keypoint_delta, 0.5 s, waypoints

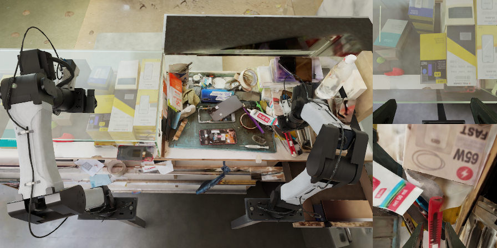R 433 839 439, 19 96 20, 97 -22 13, 28. L -327 588 388, 1 89 46, 100 -1 0, 92. Camera 887, 1 88 47, 100 -1 0

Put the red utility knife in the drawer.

R504525503493502490502502493 L500500500
